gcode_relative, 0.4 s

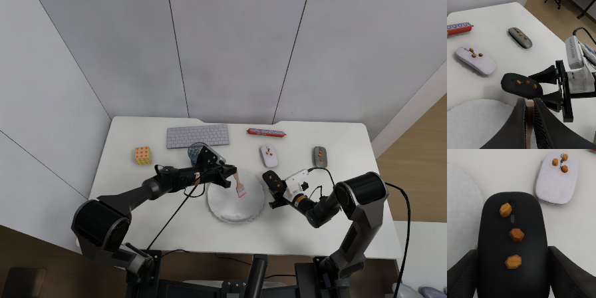R 288 -162 61, 67 41 -62, 52 -86 -1, 56. L 284 20 220, 37 -83 -42, -71 -54 45, 5. Camera -109 46 1029, 50 1 -86, 2 -100 0

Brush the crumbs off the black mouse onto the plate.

T1 G91 G1 X-25.1 Y40.5 Z0.3 A0.0 B-0.1 C11.3 S15.0
T2 G91 G1 X0.0 Y0.0 Z0.0 A0.0 B0.0 C0.0 S0.0
